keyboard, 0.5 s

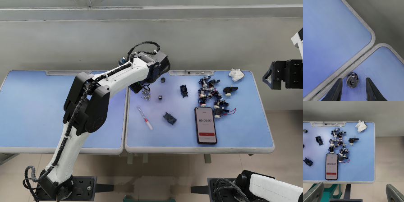R 362 402 270, 2 88 47, 100 -1 -3, 94. L -86 680 434, -41 83 37, 65 -1 76, 36. Camera 703, 0 89 45, 100 0 0

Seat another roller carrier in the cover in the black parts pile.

L> f1
